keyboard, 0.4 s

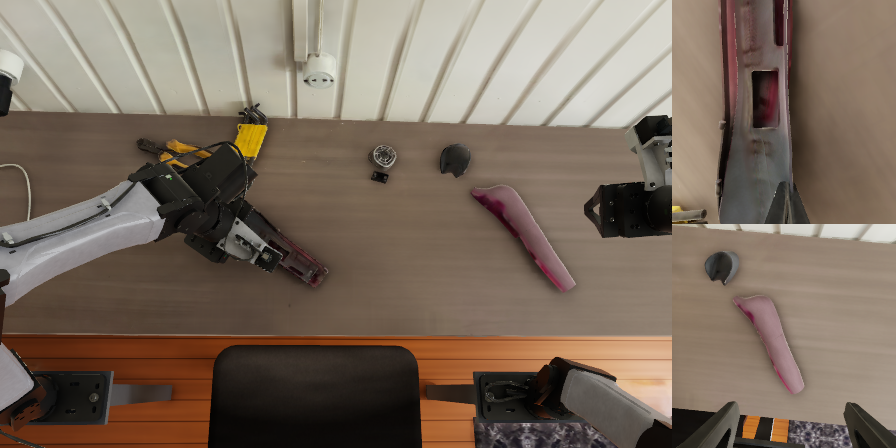R 433 640 238, -3 93 36, 99 -1 10, 75. L -114 820 237, 27 96 5, -53 19 -83, 1. Camera 865, 6 95 31, 100 -6 0

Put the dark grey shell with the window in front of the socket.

R> a7 f84 s15 k3 q12 l2 x1 L> d38 r44 w14 i3 q10 l2 x1
